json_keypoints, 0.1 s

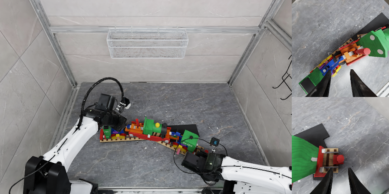R 174 -237 84, 63 -33 -71, -45 -89 1, 33. L 312 174 171, 40 -36 -84, -60 -80 6, 42. Camera -120 65 888, 64 -1 -77, 0 -100 1
{"right": {"points": [98.8, -198.2, 169.1, 185.9, -213.6, 83.7, 161.8, -261.2, 84.4]}, "left": {"points": [263.8, 217.8, 271.6, 293.7, 149.5, 172.7, 330.4, 198.8, 168.9]}}

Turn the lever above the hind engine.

{"right": {"points": [99.0, -197.9, 169.1, 186.1, -213.1, 83.7, 161.8, -261.1, 84.4]}, "left": {"points": [276.4, 218.8, 278.6, 292.3, 141.2, 183.3, 340.6, 180.1, 179.9]}}
